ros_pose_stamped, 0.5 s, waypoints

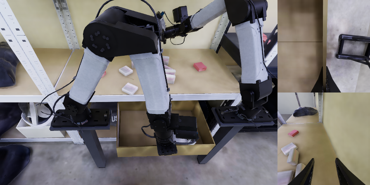R 464 21 592, 22 90 -36, 98 -21 7, 54. L -80 -14 387, -1 -23 -97, -100 0 1, 5. Camera -319 124 961, 70 -5 -72, -4 -100 2
right_pose: {position: {x: 0.4642, y: 0.0214, z: 0.5923}, orientation: {x: -0.631, y: -0.533, z: -0.456, w: 0.332}}
right_gripper: {position: 0.0536}
left_pose: {position: {x: -0.0798, y: -0.0136, z: 0.3873}, orientation: {x: 0.703, y: -0.702, z: 0.081, w: 0.086}}
left_gripper: {position: 0.0050}

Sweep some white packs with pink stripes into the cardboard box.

right_pose: {position: {x: 0.4516, y: -0.0010, z: 0.5069}, orientation: {x: -0.590, y: -0.558, z: -0.417, w: 0.407}}
right_gripper: {position: 0.0528}
left_pose: {position: {x: -0.0798, y: -0.0136, z: 0.3873}, orientation: {x: 0.702, y: -0.702, z: 0.081, w: 0.086}}
left_gripper: {position: 0.0000}
